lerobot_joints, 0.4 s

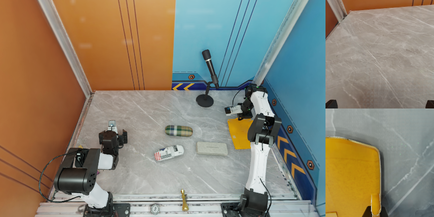R joints -14 151 143 -78 -1 -102, 501 -424 23, 5 0 -100, 100 -4 5, 8. L joints -2 91 20 47 -13 3, 379 327 66, 90 20 -39, 15 -98 -14, 93. Camera -143 56 873, 65 0 -76, -1 -100 0
{"right_j1.pos": -14.4, "right_j2.pos": 151.4, "right_j3.pos": 142.7, "right_j4.pos": -78.3, "right_j5.pos": -0.6, "right_j6.pos": -101.7, "right_grip.pos": 9, "left_j1.pos": -2.5, "left_j2.pos": 91.5, "left_j3.pos": 20.3, "left_j4.pos": 47.1, "left_j5.pos": -13.4, "left_j6.pos": 2.6, "left_grip.pos": 100}

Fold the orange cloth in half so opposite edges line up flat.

{"right_j1.pos": -14.6, "right_j2.pos": 150.4, "right_j3.pos": 140.8, "right_j4.pos": -76.0, "right_j5.pos": -1.0, "right_j6.pos": -101.9, "right_grip.pos": 0, "left_j1.pos": -2.5, "left_j2.pos": 91.5, "left_j3.pos": 20.3, "left_j4.pos": 47.1, "left_j5.pos": -13.4, "left_j6.pos": 2.6, "left_grip.pos": 100}
